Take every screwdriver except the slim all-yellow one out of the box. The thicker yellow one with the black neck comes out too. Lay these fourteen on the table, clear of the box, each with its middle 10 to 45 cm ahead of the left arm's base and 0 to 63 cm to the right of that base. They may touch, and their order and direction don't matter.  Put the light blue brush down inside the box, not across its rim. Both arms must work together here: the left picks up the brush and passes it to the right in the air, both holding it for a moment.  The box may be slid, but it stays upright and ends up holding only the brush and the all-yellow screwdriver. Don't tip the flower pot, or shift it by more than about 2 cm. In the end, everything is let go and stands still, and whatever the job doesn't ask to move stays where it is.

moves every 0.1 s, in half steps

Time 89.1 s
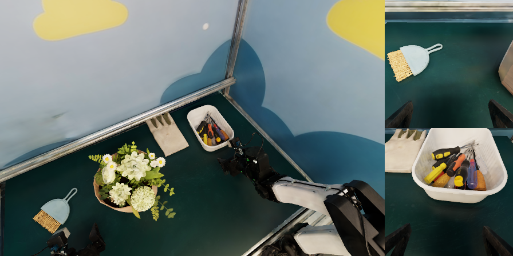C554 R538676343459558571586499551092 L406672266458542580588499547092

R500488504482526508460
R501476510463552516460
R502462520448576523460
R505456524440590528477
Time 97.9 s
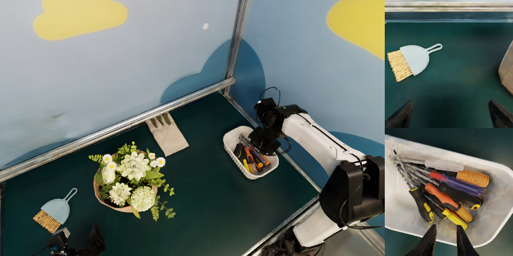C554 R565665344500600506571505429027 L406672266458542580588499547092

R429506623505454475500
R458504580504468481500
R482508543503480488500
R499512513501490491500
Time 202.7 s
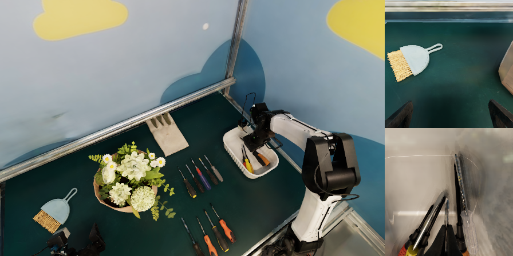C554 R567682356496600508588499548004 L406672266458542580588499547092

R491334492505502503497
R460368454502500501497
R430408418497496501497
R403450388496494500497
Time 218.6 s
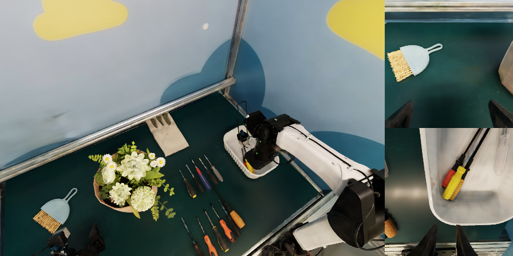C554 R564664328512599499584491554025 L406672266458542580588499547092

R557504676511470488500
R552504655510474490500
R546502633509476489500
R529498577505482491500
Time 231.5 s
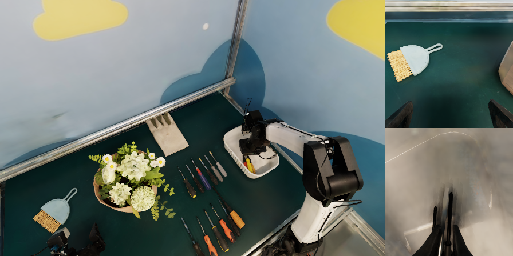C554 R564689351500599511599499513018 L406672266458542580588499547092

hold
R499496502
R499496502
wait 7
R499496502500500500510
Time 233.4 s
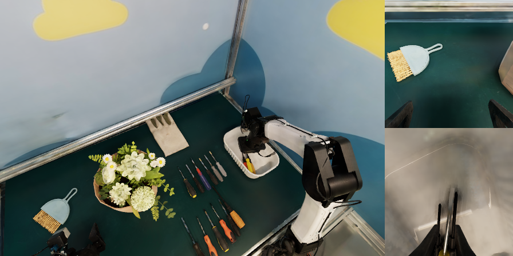C554 R562686352500599511599498513023 L406672266458542580588499547092

R472486493502502501491
R497500498502504501494
R505508503
R506520501
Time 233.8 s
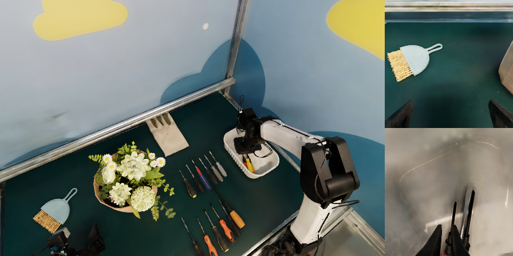C554 R558685350499599511599499515014 L406672266458542580588499547092

R505530499
R506528497
R505522499
R507518500
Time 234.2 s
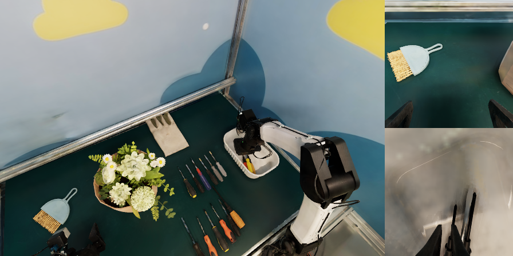C554 R558687351499599512599499514014 L406672266458542580588499547092

R506518497
R507518495
R507516495
R505510496
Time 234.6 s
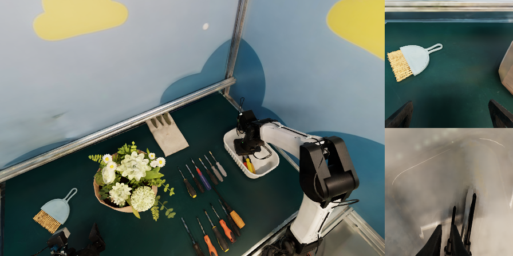C554 R558688350499599512599500514014 L406672266458542580588499547092

R504508498
R504508498
R504506498
R504506498
R504506498
R504506498
R504506498
R502506497
R504506498
R504506498
R502506497
R503496499
R501484503
R508484502
R513482505
R510486506
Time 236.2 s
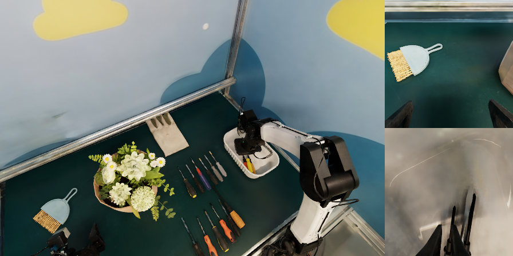C554 R559688351499599511599500512014 L406672266458542580588499547092

R507490504
R497492505
R491492504
R491494504
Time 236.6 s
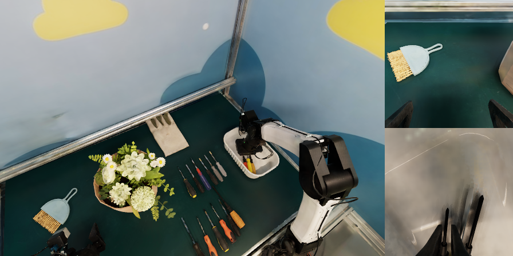C554 R560689351499600510599500511014 L406672266458542580588499547092

R492496502
R492496502
R492496502
R492496502
R492496502
R495496501
R496496502
R496496502
R496496502
R496496502
R496496502
R496496502
R496496502
R496496502
R496496502
R496496502503498499494
R496494502503498499494
R497496501501498498492
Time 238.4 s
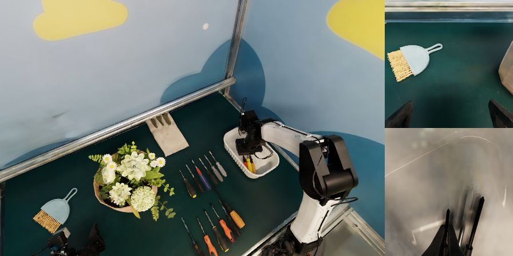C554 R560689351499599511599499511004 L406672266458542580588499547092

R498496499500498500494
R496474507
R492454514
R492410514
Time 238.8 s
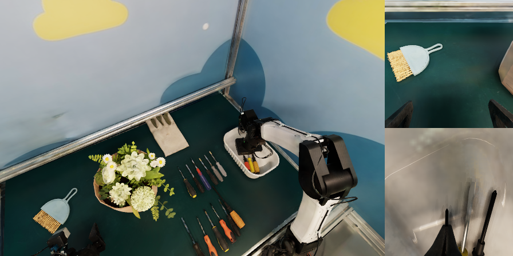C554 R560689351500600510599499512003 L406672266458542580588499547092

R491370516
R488348500502498501498
R485336482502496501498
R460370433500466500498
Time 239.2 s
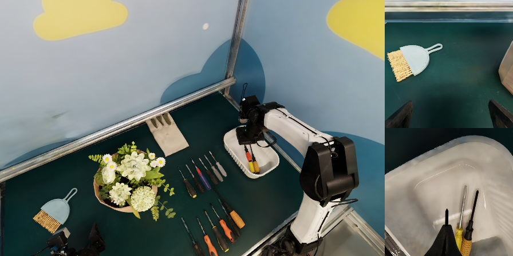C554 R558671355500599512599499514002 L406672266458542580588499547092

R435406393499440502498
R424444375497428501498
R426466381497428501498
R455472430500452504498
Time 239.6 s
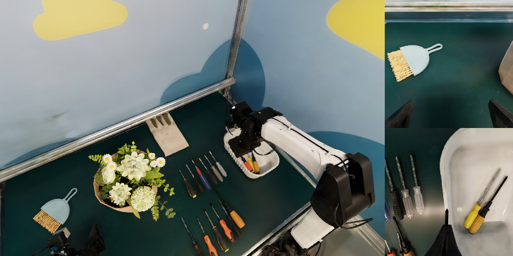C554 R548665339499600509590497543002 L406672266458542580588499547092

R478472466501474505498
R492468491503490506498
R498468496505498507498
R497468498505500507498
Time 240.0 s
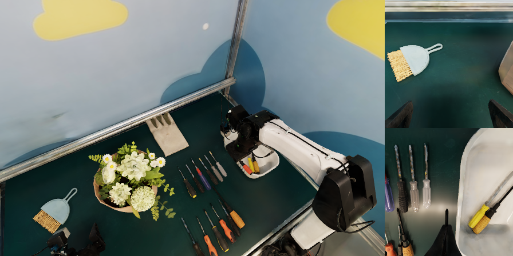C554 R544665335498600507584498554002 L406672266458542580588499547092

R497468498505500507498
R498470499503500506498
R498478499503500506498
R497486501
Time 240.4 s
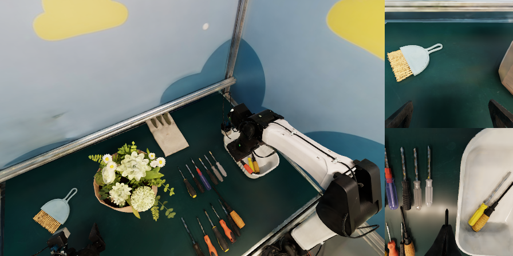C554 R544662335496599509584498554002 L406672266458542580588499547092

R498492503
R498496503
R498498503
hold
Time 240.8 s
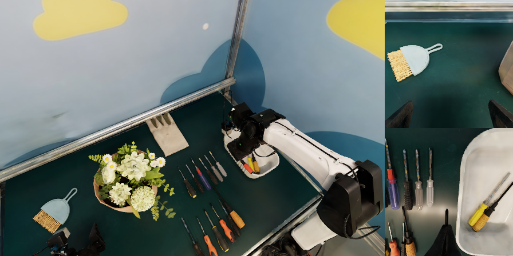C554 R544661335495599510584499554002 L406672266458542580588499547092

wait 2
R498506467
R500512433501502498498
R501524383499504497498
R497530353499506497498
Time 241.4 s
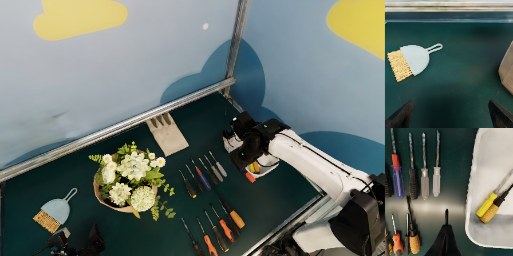C554 R544662323494599509584500555002 L406672266458542580588499547092

R496540343499508497498
R500544348501512498498
R502570388501514498498
R503594428502516497498
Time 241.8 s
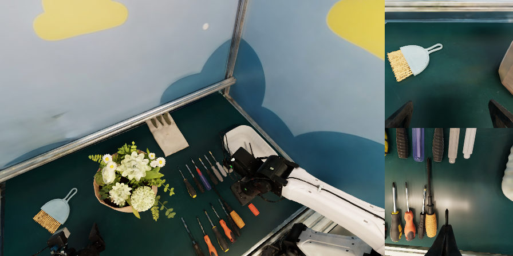C554 R544669298494599508583501556002 L406672266458542580588499547092

R503610471502516497498
R499614497504512498498
R494594510507508500498
R490580513509506501498
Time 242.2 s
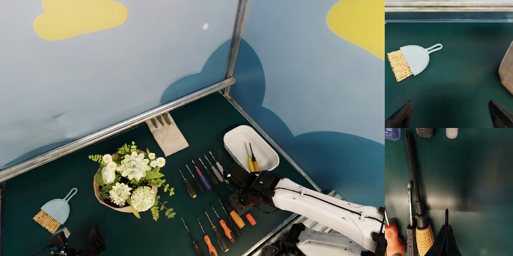C554 R545684294496600507586500551002 L406672266458542580588499547092

R490550513508504502498
R494532510506502501498
R499520506
R504518500
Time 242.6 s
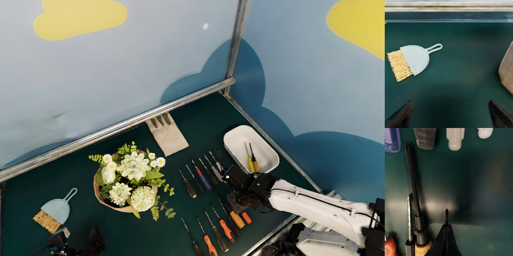C554 R543686297493599510586501551002 L406672266458542580588499547092

R509520496500502493524
R512520495500502493524
R513484494500502493517
R510442494
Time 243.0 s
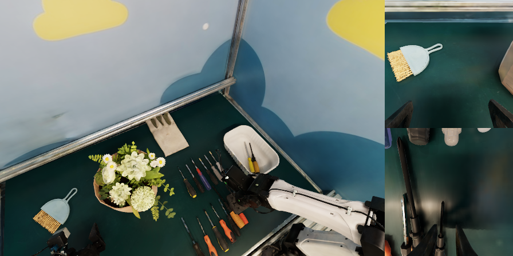C554 R544687296495599509586499550025 L406672266458542580588499547092

R504384500
R500340507
R526356543501510498494
R560396572495520493494
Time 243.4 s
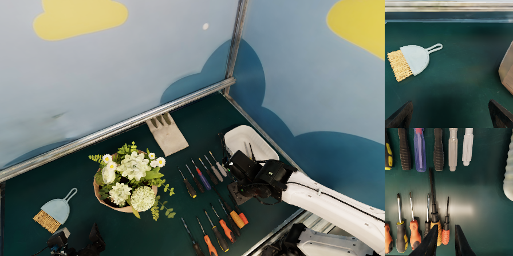C554 R542665303491598515588501547021 L406672266458542580588499547092

R592458601488530489500
R591494615487528490500
R580510625491524495500
R567506636496522500500
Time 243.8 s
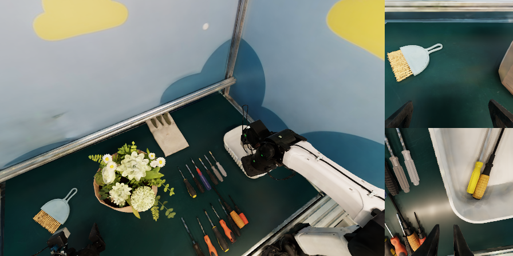C554 R558664322501600509597497526020 L406672266458542580588499547092

R560500648502522504500
R558498656504524505500
R553500637504522505500
R545500618504520505500
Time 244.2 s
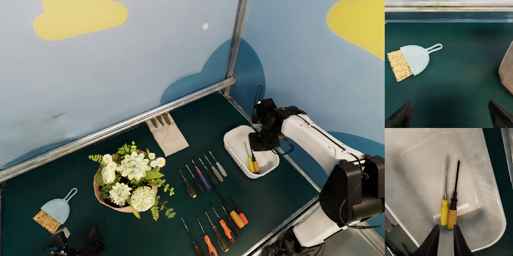C554 R569666346502599510599497510020 L406672266458542580588499547092

R524496567502510504500
R509494533
R499492506
R497492505
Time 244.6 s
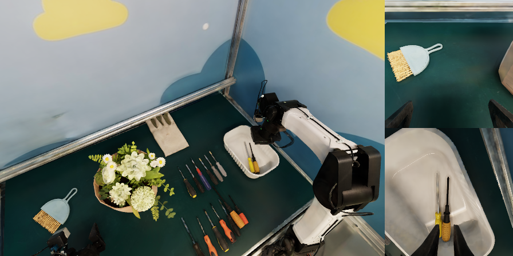C554 R571667352502599511600497506020 L406672266458542580588499547092

R495492504
R495492504
R496494502
hold
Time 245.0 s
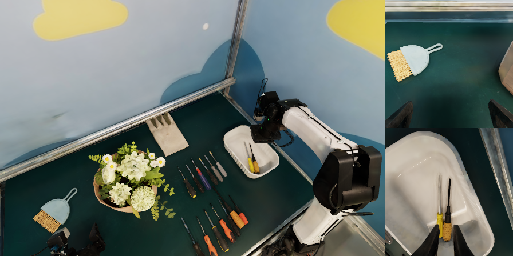C554 R571665353501599512600498506020 L406672266458542580588499547092

hold
hold
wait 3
R505530503500504500500
R510560503
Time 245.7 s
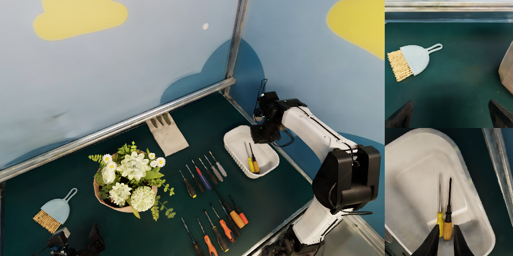C554 R571667352501599511600499507020 L406672266458542580588499547092

R510590499
R510606499
R506584506
R503560511506504501500
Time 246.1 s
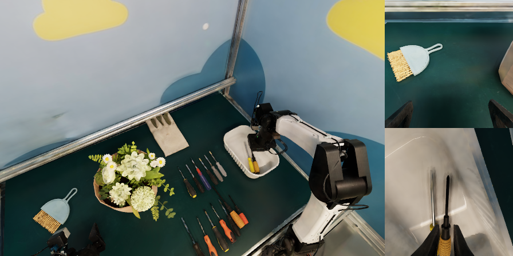C554 R572681350501600507600498506020 L406672266458542580588499547092

R501542514509504501500
R499538509506504501500
R501544503
R501546498
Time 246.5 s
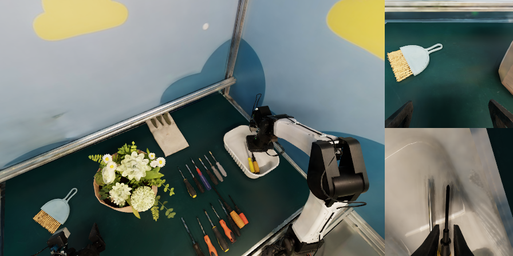C554 R571686352501600510600498506020 L406672266458542580588499547092

R502536497
R502524497
R502514497
R503510495
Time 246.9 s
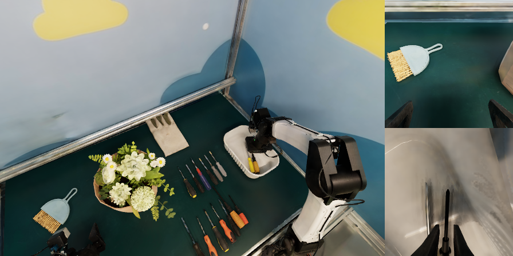C554 R571688353501599511600499506020 L406672266458542580588499547092

R502510492500504500491
R503510490498504499491
R502508492500504500488
R502502497500502500490
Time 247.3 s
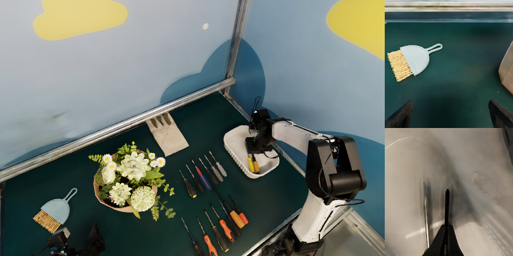C554 R571689353501599511600499505004 L406672266458542580588499547092

R506480494500502500495
R510458494
R509416496
R507374500
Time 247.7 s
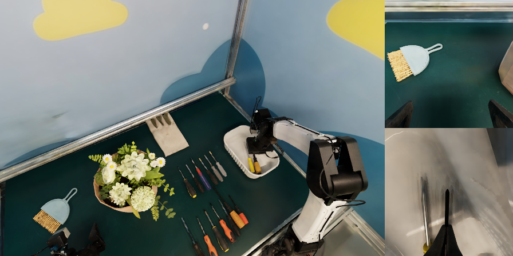C554 R572686351501600508600499504003 L406672266458542580588499547092

R498342503
R492334498
R454378460500476500497
R419424423494452499497
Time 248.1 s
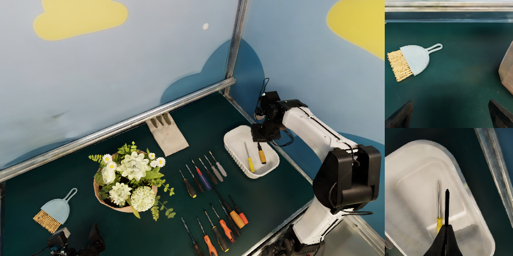C554 R571666355500599514600499504003 L406672266458542580588499547092

R388464398492434498497
R375480396495426497497
R392486412498434499497
R407482430502442501497
